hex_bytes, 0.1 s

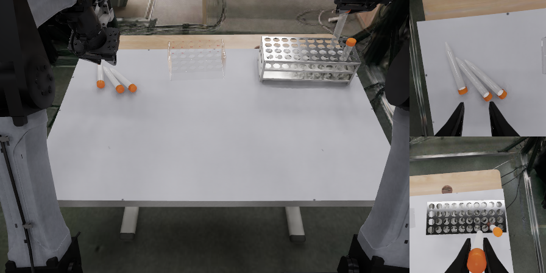R 306 351 598, 4 85 52, 100 0 -8, 19. L -246 468 571, -2 94 33, 100 5 -7, 35. Camera 559, 0 81 59, 100 0 0

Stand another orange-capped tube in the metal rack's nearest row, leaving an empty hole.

8027FA7FA8497F282DD008287AF82381A7FE7B79DD
